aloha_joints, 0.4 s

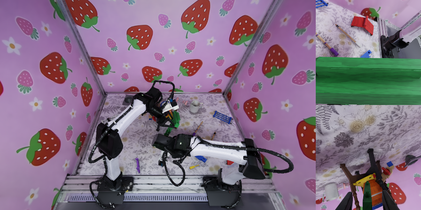R joints 73 91 75 -52 30 -96, 191 16 179, 58 17 -79, 19 92 34, 38. L joints -32 106 103 -68 54 37, 263 -24 260, -29 -79 -54, -90 3 43, 62. Camera -124 55 882, 64 0 -77, 0 -100 -1
[-0.561, 1.859, 1.791, -1.182, 0.948, 0.646, 0.65, 1.268, 1.585, 1.314, -0.902, 0.530, -1.681, 0.40]

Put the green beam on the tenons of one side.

[-0.561, 1.859, 1.791, -1.182, 0.948, 0.646, 0.22, 1.268, 1.586, 1.315, -0.898, 0.527, -1.681, 0.35]
